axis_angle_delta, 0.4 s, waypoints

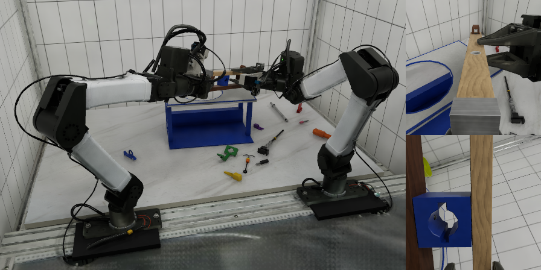R 326 -89 274, 53 85 5, 21 -19 96, 27. L 239 20 289, 67 -69 -27, -71 -70 1, 24. Camera -759 259 685, 85 -19 -49, -22 -98 0

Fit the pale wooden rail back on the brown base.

right position: -1.3 -2.7 0.3; rotation: 0.19 -0.98 -0.04 1.0; gripper: 2.8
left gripper: 0.0
